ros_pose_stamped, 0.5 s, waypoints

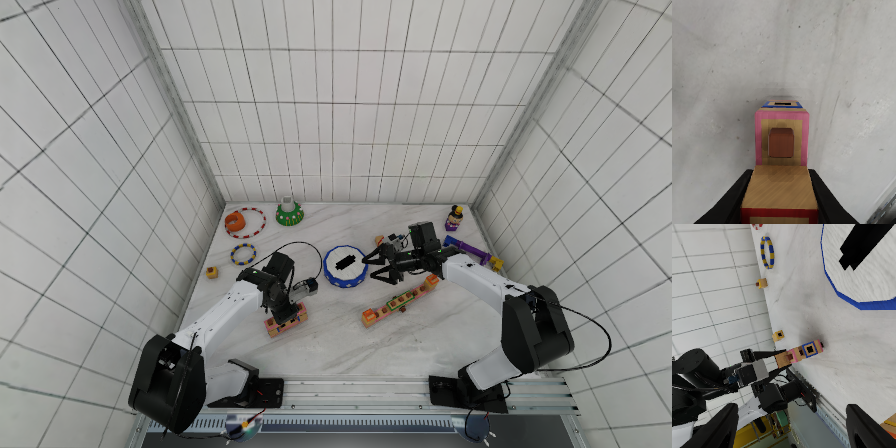R 303 -44 181, 7 89 -45, -18 -43 -89, 70. L 203 195 95, 12 -22 -97, -87 -50 0, 31. Camera -129 61 893, 65 0 -76, 0 -100 0
right_pose: {position: {x: 0.3034, y: -0.0442, z: 0.1813}, orientation: {x: -0.845, y: 0.094, z: 0.015, w: 0.526}}
right_gripper: {position: 0.0696}
left_pose: {position: {x: 0.2030, y: 0.1949, z: 0.0951}, orientation: {x: 0.859, y: -0.496, z: 0.108, w: 0.065}}
left_gripper: {position: 0.0311}

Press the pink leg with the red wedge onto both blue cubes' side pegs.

right_pose: {position: {x: 0.3034, y: -0.0442, z: 0.1815}, orientation: {x: -0.845, y: 0.093, z: 0.012, w: 0.527}}
right_gripper: {position: 0.0698}
left_pose: {position: {x: 0.2010, y: 0.1909, z: 0.0931}, orientation: {x: 0.858, y: -0.500, z: 0.099, w: 0.060}}
left_gripper: {position: 0.0000}
